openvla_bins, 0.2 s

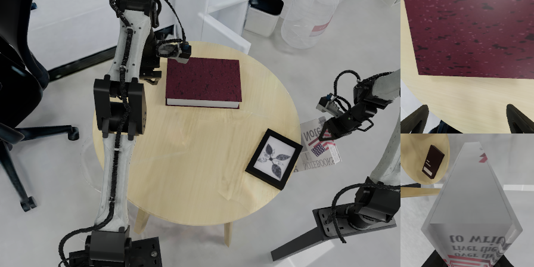R 434 11 1160, -43 50 76, 79 -20 58, 40. L -131 -192 970, 9 37 93, -2 93 -37, 94. Camera 852, 9 -46 -88

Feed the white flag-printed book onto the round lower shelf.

126 145 146 104 106 162 2 128 128 128 128 128 128 255
